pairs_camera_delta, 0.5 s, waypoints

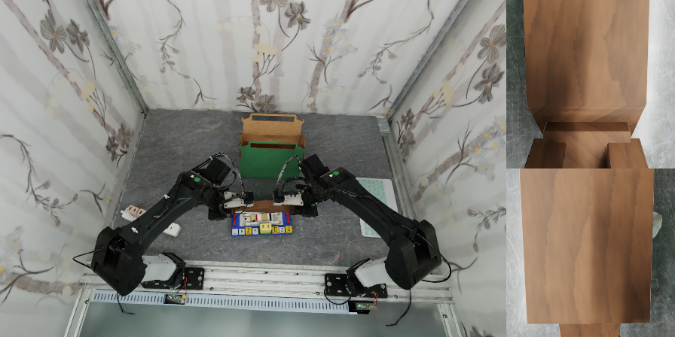R 134 139 902, -43 48 77, -4 -86 51, 22. L -76 146 894, 39 46 80, 3 86 -51, 23. Camera 974, 0 -50 -86

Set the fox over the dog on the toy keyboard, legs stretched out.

R: position x=-10 y=-3 z=+0 rotation rx=+0.1 ry=-1.8 rz=+0.9 grip=-22 | L: position x=+4 y=-2 z=+6 rotation rx=+0.6 ry=+6.8 rz=-3.2 grip=-23
